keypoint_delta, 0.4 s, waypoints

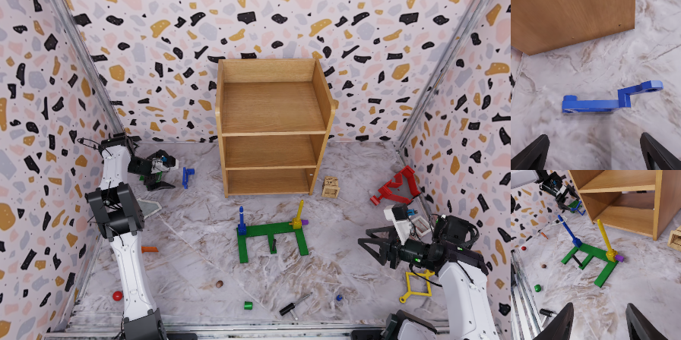R 307 694 352, -75 40 53, 66 35 67, 49. L -281 808 648, 69 68 26, 5 31 -95, 84. Camera 883, 1 77 64, 100 -2 0

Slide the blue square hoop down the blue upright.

R500500500497498497503502503 L515520511500500513495498503
